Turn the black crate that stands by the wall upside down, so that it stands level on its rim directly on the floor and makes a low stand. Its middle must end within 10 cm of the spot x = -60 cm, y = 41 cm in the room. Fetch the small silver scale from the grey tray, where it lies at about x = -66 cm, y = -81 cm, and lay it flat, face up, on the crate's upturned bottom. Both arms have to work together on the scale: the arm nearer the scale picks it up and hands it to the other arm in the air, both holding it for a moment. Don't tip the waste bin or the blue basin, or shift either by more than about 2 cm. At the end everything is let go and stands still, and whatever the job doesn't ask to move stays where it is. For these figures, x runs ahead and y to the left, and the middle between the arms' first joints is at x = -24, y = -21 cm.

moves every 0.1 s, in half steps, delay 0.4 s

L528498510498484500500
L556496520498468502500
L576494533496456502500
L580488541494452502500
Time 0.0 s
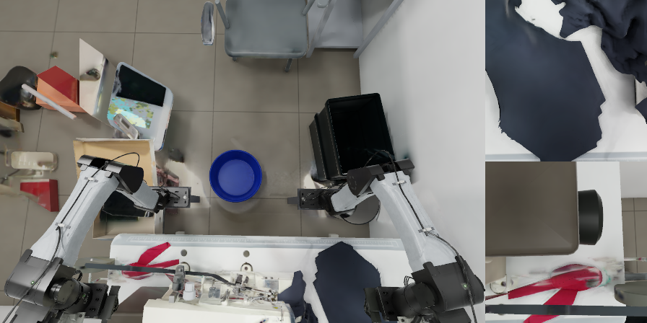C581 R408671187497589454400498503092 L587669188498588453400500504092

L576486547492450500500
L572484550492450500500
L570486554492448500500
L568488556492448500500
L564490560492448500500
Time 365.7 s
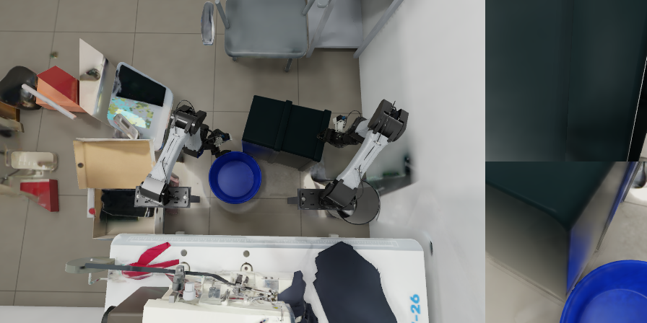C581 R482826328574564519525499403089 L599815332455587522585549480068

L516480466482510448490
R508512508 L514480466484510448490
R518524516 L514480466484510446490
R526534522 L516478466486510446490
R528536524 L516476470486510446490
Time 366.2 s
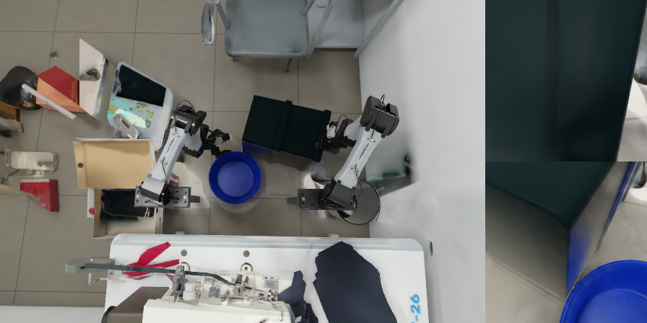C581 R482826328574564519525499403089 L596816321481598508595521477050

R534536520 L516476470488512446490
R536536520498500502500 L516478468490512444490
R536536518 L518480476504556456490
R536536520 L520484482518600466490
R538536518498500500500 L518488486530632474490
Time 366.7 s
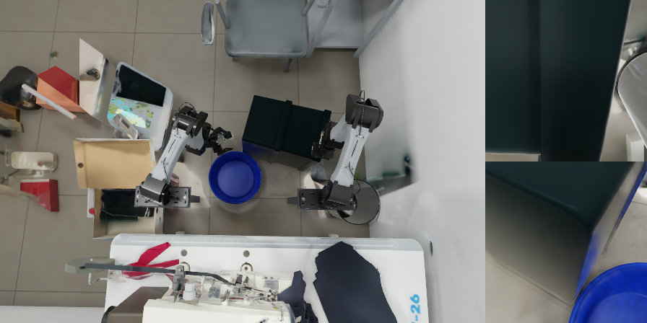C581 R484831333574564520526499403089 L594816311509599494597490478031

R538536516 L514490488538648476491
R542534510 L510490488542654478493
R544530506 L508490490542652480495
R534520500 L508490490530614484495
R532516496 L508492492528602484500
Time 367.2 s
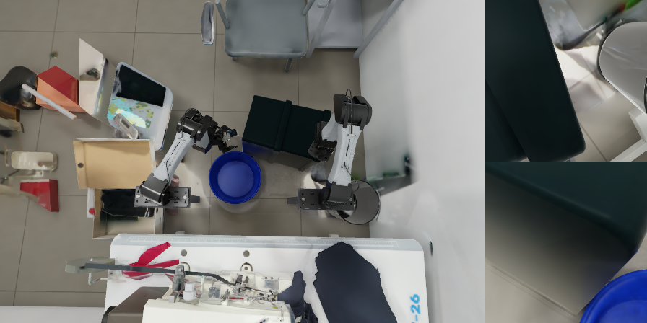C581 R490838337574565519526499403089 L595814310525596491581474448014

R530512496 L508492490524592486500
R532512494 L508492490524588486500
R528512492 L508490492520576486500
R520508496 L508496490514554488500
R512506498 L508502492508534490500
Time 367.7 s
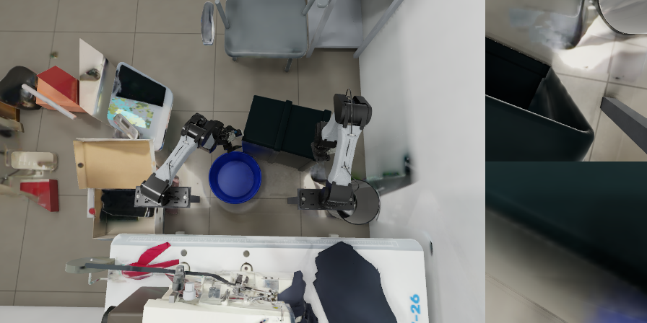C581 R497844338574565519525499403089 L595814310525596490511487401000

R510502500 L508508490504518492500
R510502500 L508512494502512492500
R510502498 L508506498502508492500
R510502498 L510500504504506492500
R508502498 L508496502504504492500
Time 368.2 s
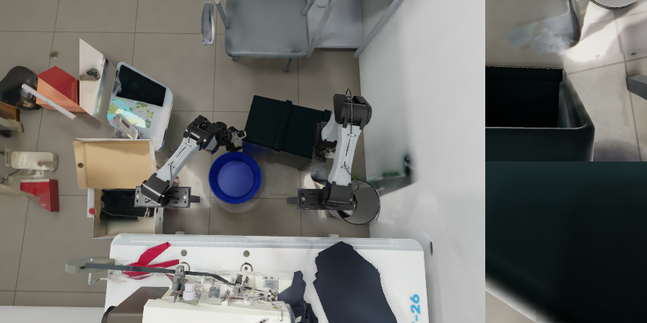C581 R499845338574565519526498403089 L595815310525596489476496403000

R504502498 L508496502504504492500
L508496500502504492500
L508496498502504492500
L508496498502504494500
L506496498
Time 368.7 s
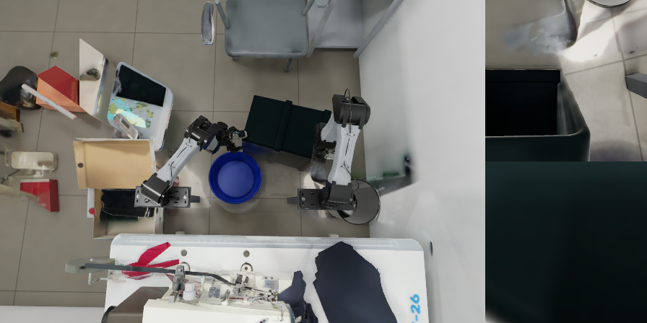C581 R500845338574565519526498403089 L595817309525596489474495404000

L502496496
hold
hold
hold
hold
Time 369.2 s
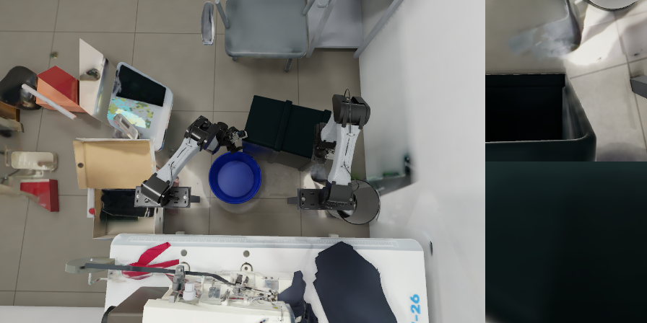C581 R500845338574565519526498403089 L596817310527596490471498404000

hold
hold
hold
hold
R502500500 L494510508
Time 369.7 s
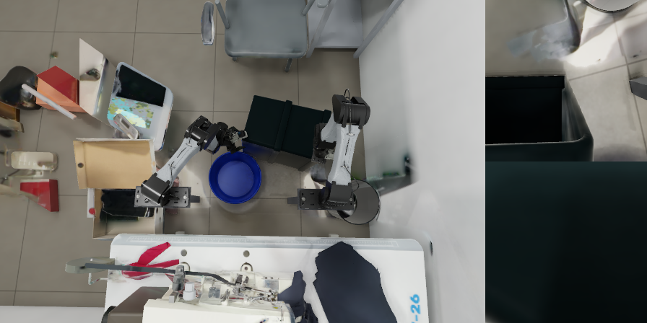C581 R500845338574565519526498403089 L597817309528596489471498404000

R504498502 L490518510
R504498500 L490520506
R506496502 L496522502
R508496504 L500522496
R512492506 L504522494
R514490508 L506522494
R516488508 L508524492498504504500
R518486512 L510526488
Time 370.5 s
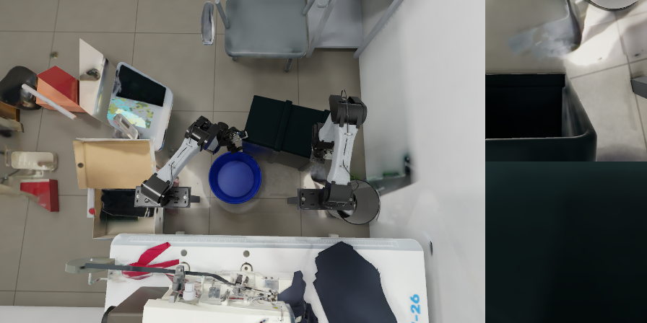C581 R501845337574565518525498403089 L595818310528595490472498404000

R518484516502498500495 L508528490500502506500
R518482518504498500495 L508530492500502506500
R516480520504498498494 L506528496500502508500
R514478522 L502526502502502508500
R512478524 L502526502502502508500
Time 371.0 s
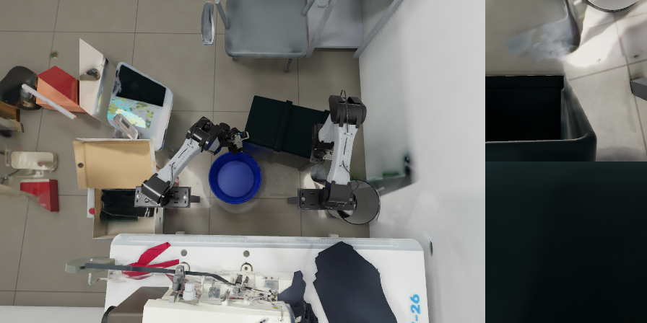C581 R503846336573566517525497403088 L596819309528595489472497404000

R512478524 L502526502502502508500
R512478524 L502526502502502508500
R512478524 L502526500502502508500
R512478524 L502526500502502508500
R512480522 L502526502502502508500
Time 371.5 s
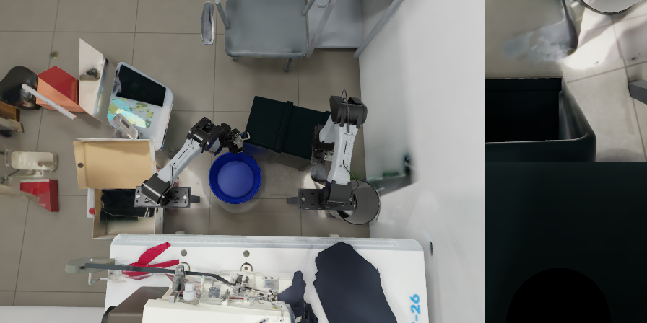C581 R503846335573566517525497403082 L596820308529595489472497404000

R512480522 L502526502502502508500
R508484516 L502526500502502508500
R504492510 L502526500502502508500
L502526500502504508500
L502526500502504508500
L500526500502504508500
R500500500500500500495 L500526500502504508500
R500500500500500500495 L502526500502504508500
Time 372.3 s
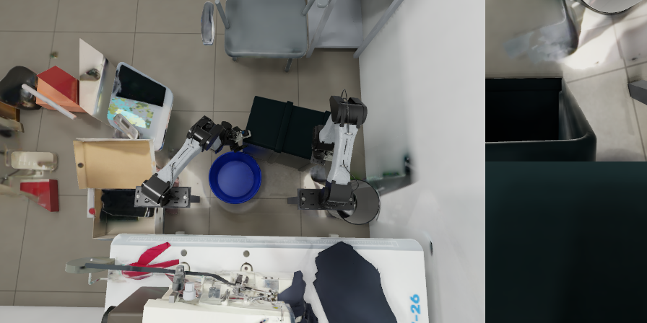C581 R505844338574565518526498403082 L596820308529595489472497404000

R500500500502500500495 L502526500502504508500
R500500502502500500495 L500526500502504508500
R498500504502500502495 L500526500502504508500
R500500504502498502495 L502526500502504508500
R500500504502500502495 L502526500502504508500
R500500504502500500495 L500526500502504508500
R500498504502500500509 L500526500502504508500
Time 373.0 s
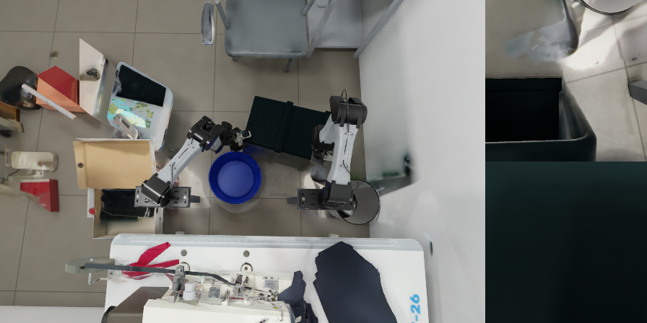C581 R505844337574565517525497403075 L596820308529595489472497404000

R500500504 L500526500502504508500
R500500504 L500526500502504508500
R500500504 L500526500502504508500
L500526500502504508500
L502526500502504508500
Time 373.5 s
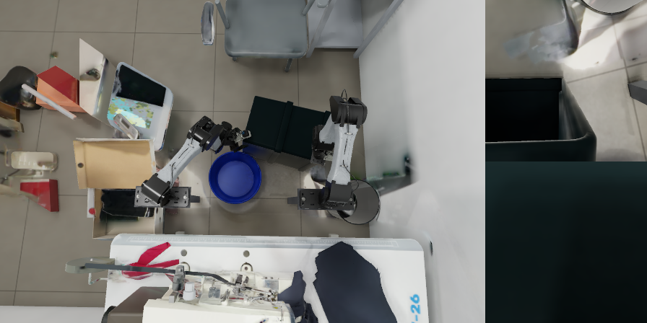C581 R505844337574565517525497403074 L596820308529595489472497404000

L500526500502504508500
L500526500502504508500
L500526500502504508500
L500526500502504508500
L500526502502504508500
L500526500502504508500
L500526500502504508500
L500526500502504508500
L500526500502504508500
R504500498 L502526496502504508500
R508500494498504500500 L502526490502504506500
R510500492 L502526490502504506500
R514498492500504500500 L504526490500504506500
R516498490500506500500 L506526490500504506500
R520496488498506500500 L506526490500504506500
R520494488500506500500 L506526488498504506500
R522494488500506500500 L508526488498504506500
R522492488500506500500 L510526490498504506500
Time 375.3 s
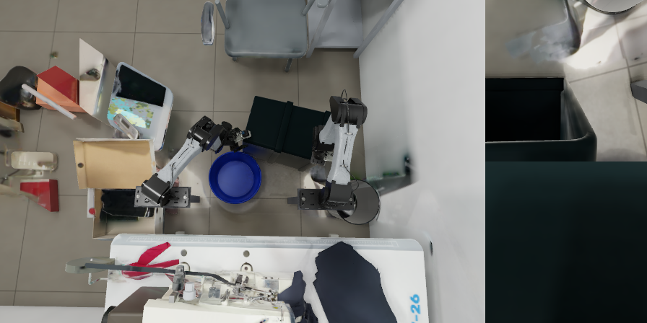C581 R505844337574565517525497403074 L596820308529595490472498404000

R524490488500506500500 L510526488498504506500
R526488488500506500500 L512526488498504506500
R528486486500506500500 L514526488500504506500
R528484486500506498500 L514526488500504504500
R500500500500500500500 L500500500500500500500
R500500500 L500500500500500500500
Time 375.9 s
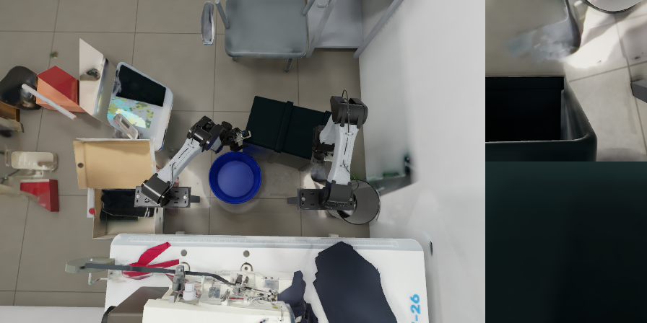C581 R505844337574565517525497403074 L596820308528595490472498404000

L490500504
L494502504
R504498496 L494502504
R504498494 L496504500
R504498492 L498504498
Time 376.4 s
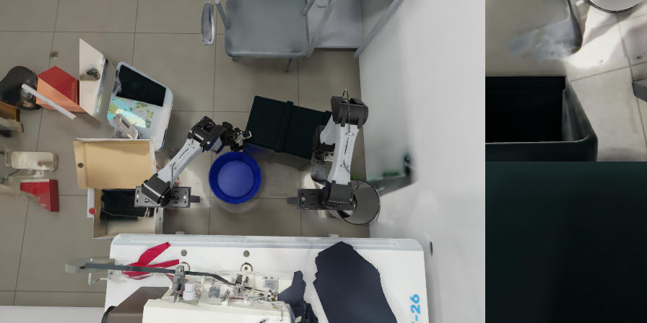C581 R505844338572567519526499403074 L597819308528596491473499404000

R504498492 L498504498
R504498494 L500510496
R504498494 L502516496496504506500
R504498492 L502516492496504506500
R504498494 L504518494
R504498494 L508520494498504504500
R504498494 L512522490498504502500
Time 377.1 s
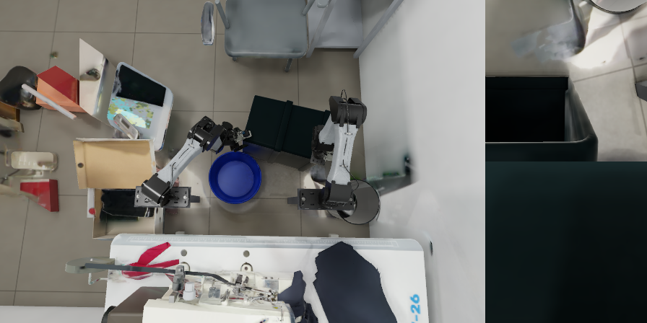C581 R505844338572567519526500404073 L596819309529595492473500404000

R504500494 L518524488498504498500
R502500496 L518524490
L516522492
L514520496
L514520496
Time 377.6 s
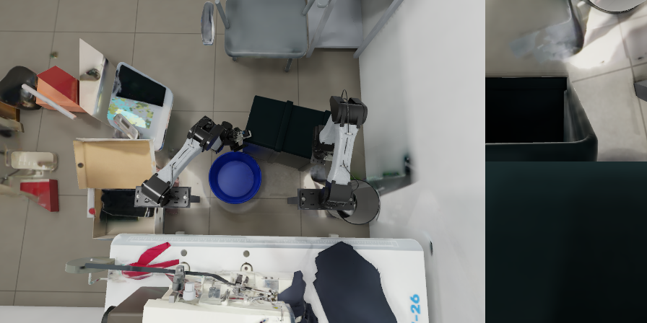C581 R505844338573566518525499403073 L597819308529595491472500404000

L514520496
L514520496
L514520494
L514520496
L514520494
L514520496
L514520494
L514520496
L514520494
L512520494
R504500496 L514520496
R510498492498504498500 L514520496
R510500494 L512520494
R514498492 L514520496
R518496492 L514520496
R520494490500506500500 L512520494
R522492490 L512520496
R524490490 L512520494
R524488488 L512520494
R526486488 L512520494
R524484488498506500500 L516522500
R524484488498506500500 L512520494
R524484488498506500500 L510520494
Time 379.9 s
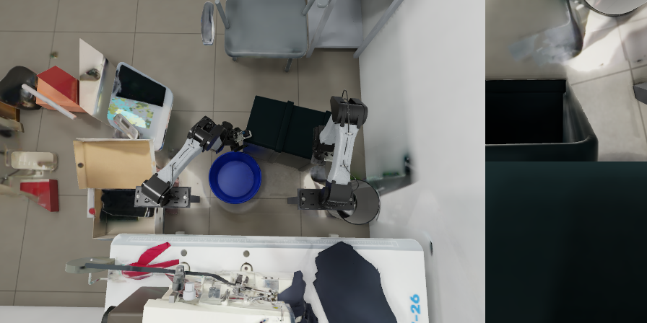C581 R506844338573566518525499403074 L597820308530595491472500404000

R522484488498506500500 L510520494
R522484488498506498500 L510520494
R522484488498508498500 L508520494
R522484488496508498500 L508520494
R522484488498508498500 L508520494
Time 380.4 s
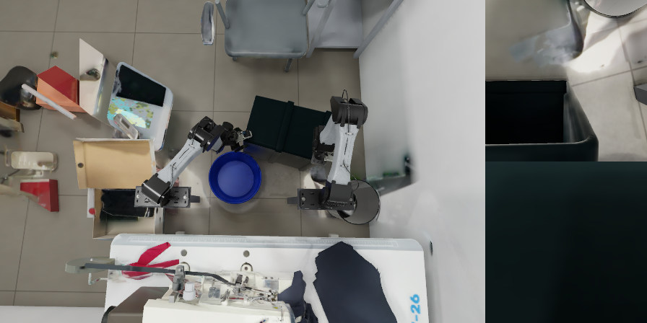C581 R506844338572567519525500403074 L598820308531595491472500404000

R522482488498508498500 L508520494
R522482488498508498500 L508520494
R522484488498508498500 L508520494
R522484488498508498500 L508520494
R522484488498508498500 L508520494
R522484488498508498500 L508520494
R522484488498508498500 L508520494
R522484488496508498500 L508520494
R522484488498508498500 L508520494
R522482488498508498500 L508520494
R522482488498508498500 L508520494
R522484488498508498500 L508520494
R522484488496508498500 L508520494
R522484488498508498500 L508520494
R522482488498508498500 L508520494
R522484488496508498500 L508520494
R522484488496508498508 L508520494
R522482488498508498500 L508520494
R522482488498508498500 L508520494
R522484488498508498500 L508520494
R522484488498508498500 L508520494
R522484488496508498500 L508520494
R522482488498508498500 L508520494
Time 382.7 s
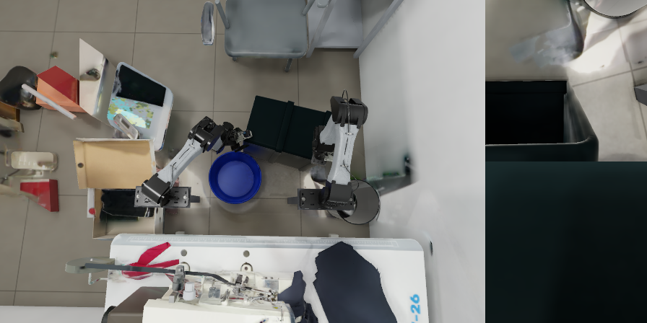C581 R506844338572567519526500403074 L598820308531595491472500404000

R522482488498508498500 L508520494
R522482488498508498500 L508520494
R522480488498508498500 L508520494
R522482488496508498500 L508520494
R522482488496508498500 L508520494
R522480488498508498500 L508520494
R522480488498508498500 L508520494
R522482488498508498500 L508520494
R522482488498508498500 L508520494
R522482488496508498500 L508520494
R522482488498508498500 L508520494
R522482488498508498500 L508520494
R522482488496508498500 L508520494
R522480488498508498500 L508520494
R522482488498508498500 L508520494
R522482488496508498500 L508520494
R522482488496508498500 L508520494
R522480488498508498500 L508520494
R522480488498508498500 L508520494
R524478498502508494514 L510520494
R526472512506506490500 L510520494498504500500
R532466514506508488495 L512520494
R534462518506508486495 L512520496496504498500
R540456516506512484495 L512520496496502496500
R546450516508514482495 L512518496496502494500
R548446518510514482495 L512520494496504492500
R550444518510516482495 L510520494496504492500
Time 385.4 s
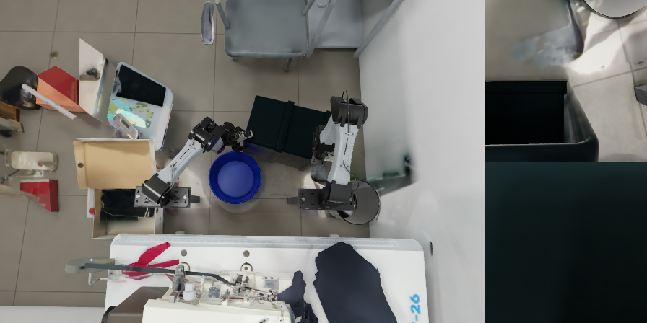C581 R507844338572566520526501404080 L598820308531595491472500404000

R500500500500500500500 L500500500500500500500
L500500500
L492498504
R504496500 L492500508
R504496500 L492500510
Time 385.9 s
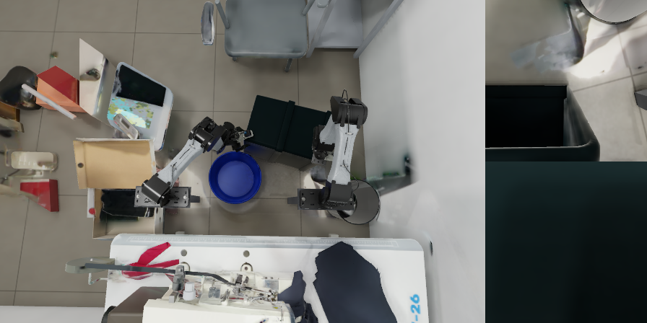C581 R507843339572566521527501404077 L599820308533594490471500404000

R504496500 L494500506
R504496498 L494500504
R504496498 L494500504
R514490500502506496500 L494500504
R524484500504508494500 L494500502
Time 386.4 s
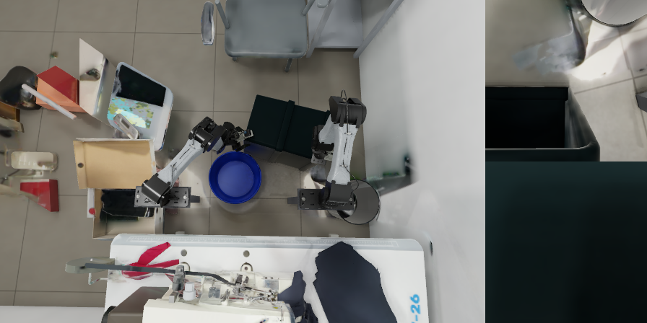C581 R507843339572566522528501404076 L599819309535593491472501404000

R524484500504508494495 L494500504
R522484500504508494495 L496500504
R522484500504508494495 L496502504
R524484498504508494493 L498502502
R524484498504508494495
R524484498504508494495
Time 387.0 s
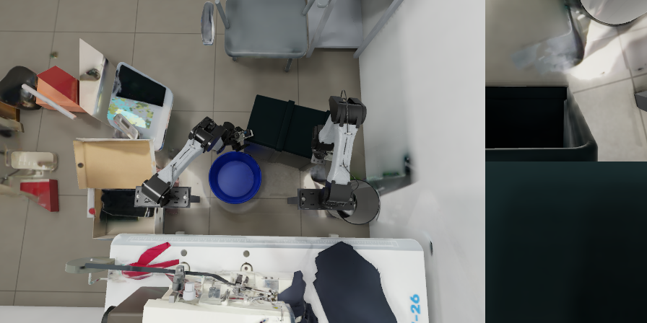C581 R507843339572566522528501404076 L599819308534593490472500404000

R522484496502510494493
R522484496502510494495
R522484496502510494495
R522484496502510494493
R522486496502508494495
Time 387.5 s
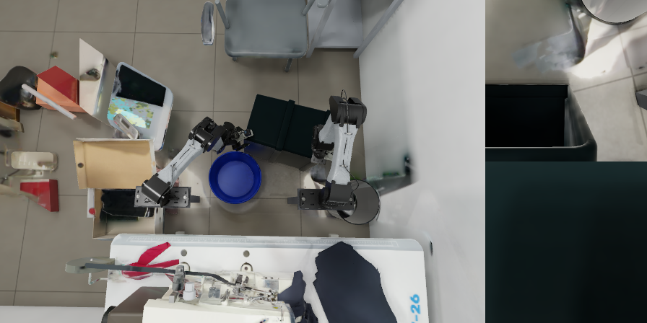C581 R507843340572566523529502404072 L598819309534594490472500404000

R522486496502508494495
R520486496502508494493
R520486496502508494495
R520486496502508494495
R520486496502508494493
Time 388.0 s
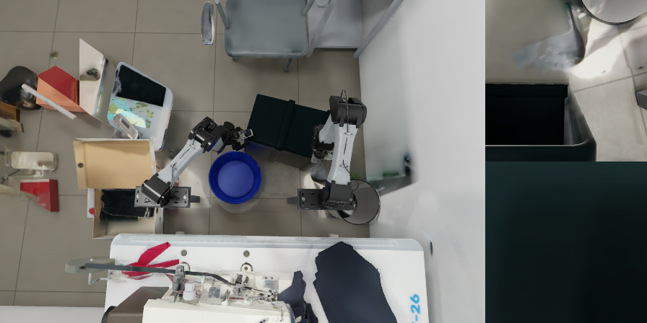C581 R507843340572566523528502404069 L598819309534594490472500404000

R520486494502508494495
R520486496502508494495
R520488494500508494493
R520488494500508494495
R520488494500508494495
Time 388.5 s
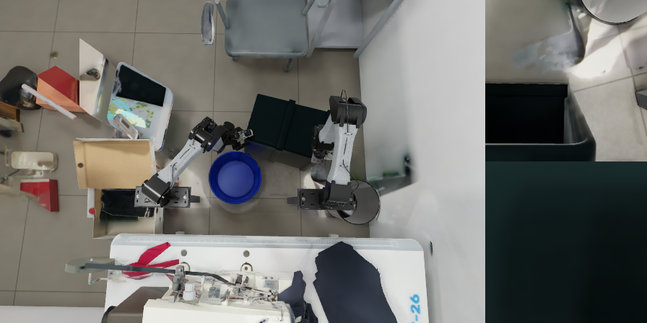C581 R507843340572566523528503404066 L598819309534594490472500404000

R518488494500508494493
R518488494500508494495
R518488494500508494495
R518488494500508496493
R518488494500508496495
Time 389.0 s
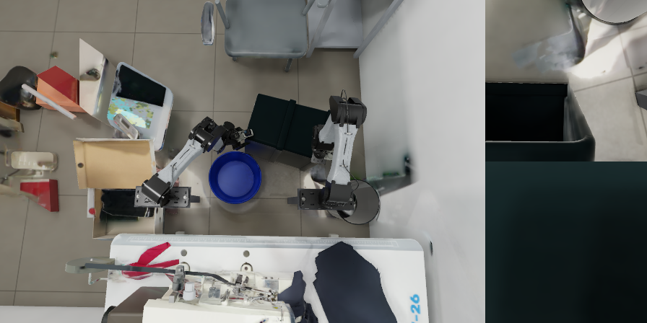C581 R507843340572566523528503404064 L598819309534594490472500404000

R520486498502508494495 L498506502
R520484500502506494506 L496510506498500504500
R520484500502506494500 L496512508
R520484500502506494500 L498512508
R518484500502506494500 L496514506
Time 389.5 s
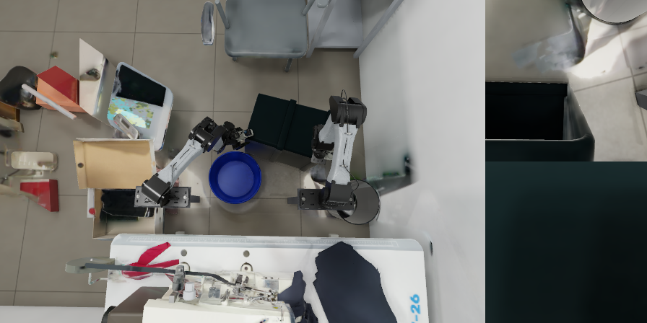C581 R507843340572565523528503404061 L598819309534594490472500404000

R520482500502506494500 L498516504
R522482500502506494500 L500518504
R522480500502506494500 L500518504
R524478500504506494500 L500516504
R524476498504506494500 L500516506
R524476498502506494500 L498516506
R522478498502506494500 L498514508
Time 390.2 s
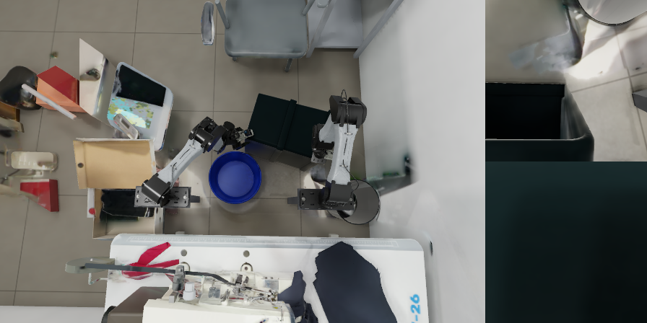C581 R508843340572565523528503404061 L599819309534593489472498404000

R520478498502504494500 L496514508
R522478500502504494500 L496514508
R520478498500504494500 L496514510
R520478500500504494500 L496514510
R520478500500504494500 L496514510
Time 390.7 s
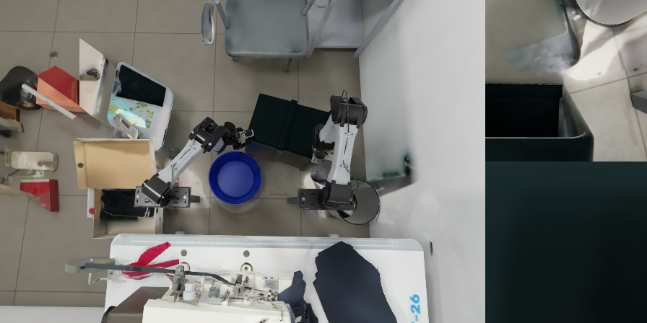C581 R508842340573565523527504404060 L599819308534593488471498404000

R520478500500504494500 L496514510
R520478500500504494500 L496514510
R520478500500504494500 L496514510
R520478500500506494500 L496514510
R520478500500504494500 L496514510
R520478500500504494500 L496514510
R520478500500504494500 L496514510
R520478500500504494500 L496514510
R520478500500504494500 L496514510
R520478500500504494500 L496514510
R520478500500504494500 L496514510
R520478500500504494500 L496514510
R520478500500504494500 L496514510
R520478500500504494500 L496514510
R520478500500504494500 L496514510
R520478500500506494500 L496514510
R520478500500506494500 L496514510
R520478500500504494500 L496514510
R520478500500504494500 L496514510
R520478500500504494500 L496514510
R520478500500506494500 L496514510
R520478500500504494500 L496514510
R520478500500504494500 L496514510
R520478500500504494500 L496514510
R520478500500504494500 L496514510
R520478500500504494500 L496514510
R520478500500506494500 L496514510
R520478500500504494500 L496514510
R520478500500504494500 L496514510
R520478500500506494500 L496514510
R520478500500506494500 L496514510
R520478500500504494500 L496514510
R538456514508508486500 L498512508
R554436526514512480500 L500512504
R570414534520516474500 L500512504
R584396539522520468506 L500510504
R584398533520520470500 L502510502
R584402527516520474500 L506510502
R584402519514518476506 L510510500502498506500
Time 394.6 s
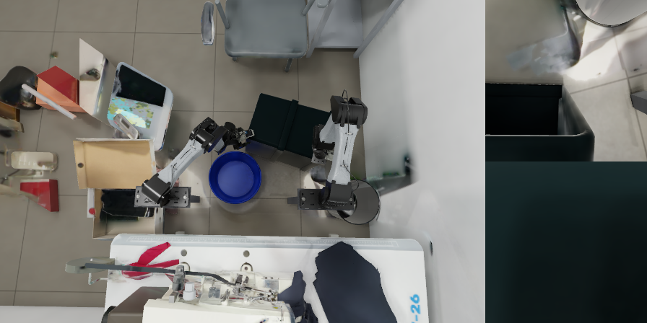C581 R509842340573564525527506404059 L599820308534593488471498404000

R586402513512518478500 L516510498502498508500
R590400509512518480500 L520510498504498508500
R586400505510516482500 L520510496504498508500
R500500500500500500506 L500500500500500500500
R500500500 L500500500500500500500
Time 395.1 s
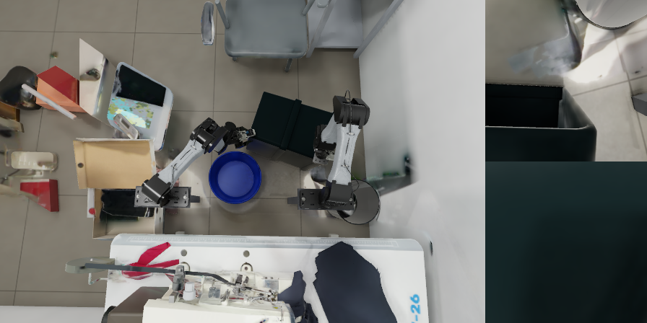C581 R512839342576559527526509404056 L601820308534593488471498404000

R500498504 L488502502
R504494504 L492502502
R506490504 L496502500
R508488504502504494500
R510486502502504494500 L502500494
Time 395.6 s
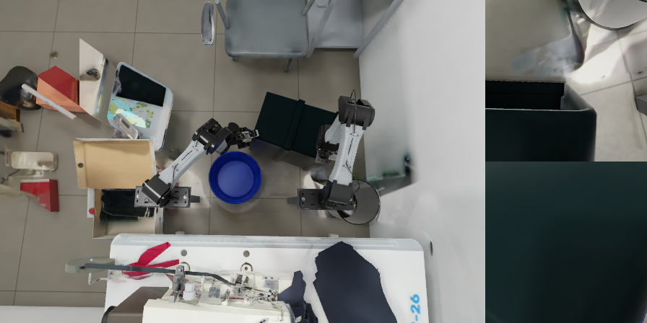C581 R516836340577558527525511404053 L603819309532594489471499404000

R510486502502504494500 L502500494
R508486502502504494500 L508494494500502500500
R510486502502504494500 L514490496500504506500
R510486502502504494500 L522490498500504510500
R508488502500504496500 L530490504502502510500
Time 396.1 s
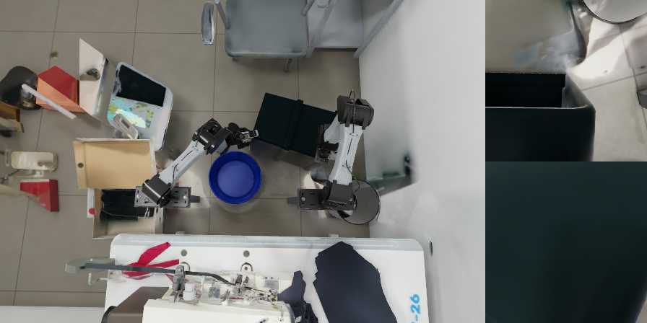C581 R515837341576559528526511404052 L602820310531595490471500404000

R506490502 L532490504502500508500
R504494504 L528496504
R502496506 L522500504
R500496506 L520506506500498494500
R500496506 L518510506500498494500
R500496506 L516514508502500494500
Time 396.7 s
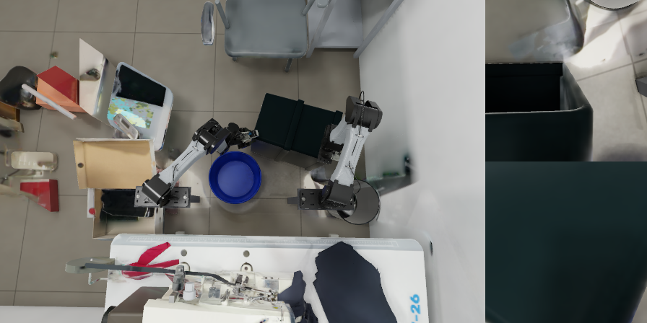C581 R516836340578557526524511404052 L604820309522597491467498406000

R500496506 L516518508502500496500
R500496506 L516518508
R500496506 L516518508
R500496506 L516518508
R500496506 L516518508
R500496506 L516518508
R500496506 L516518508
R500498506 L516518508
R500496506 L516518508
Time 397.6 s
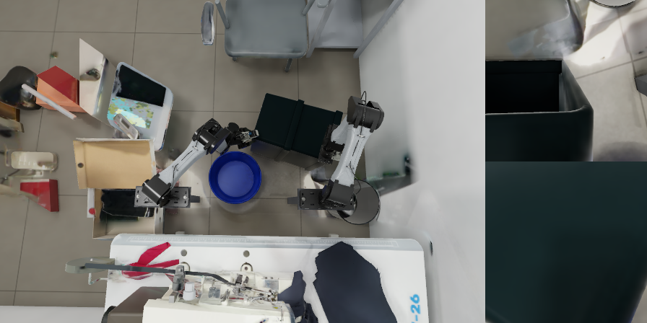C581 R516836340578557526524511403052 L604820309521597491468498405000

R500496506 L516518508
R500498506 L516518508
R500498506 L516518508
R500496506 L516518508
R500496506 L516518508
R518480504504506494500 L512516504502502492500
R538462502506512486500 L508514500500502488500
R552444506510516482500 L504514502500502490500
R566428508512520476500 L502514504502502492500
R576412511516522472500 L500516506504502496500
R586398515520524470500 L496516506
R588394517520524470500 L494516506
R590390519520524470500 L490516508
R590392519520522472500 L492516506504500506500
R588394517520522472500 L492516506504498508500
R588398513520520474500 L492516504504498510500
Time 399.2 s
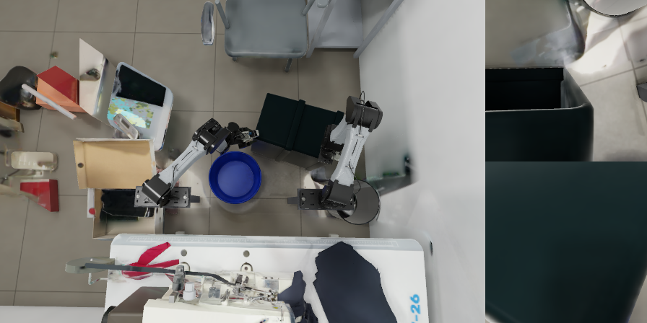C581 R518834340580554524522511403052 L605820309526596490467499406000

R588400511520520476500 L494516504504498510500
R588400509518518476500 L496516504504498510500
R586402505518518478500 L496516504504496510500
R582408501516516480500 L494516504504496512500
R576414499514516482500 L494516504504496512500
